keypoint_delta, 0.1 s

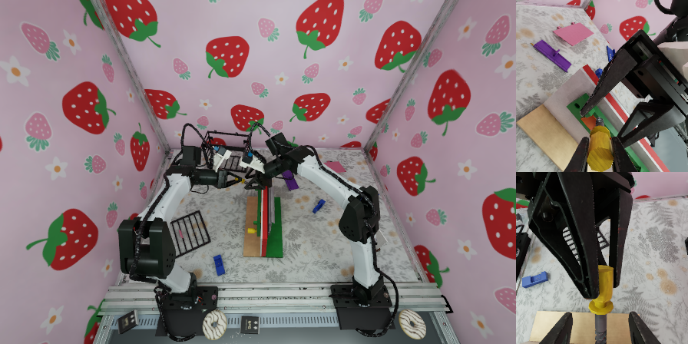R -37 644 467, -81 59 -7, 0 11 99, 49. L -74 628 468, 89 40 22, 44 -64 -63, 19. Camera 878, 0 78 62, 100 0 0

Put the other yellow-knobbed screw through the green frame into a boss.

R510492501501501497501501506 L500500500496506506504494494
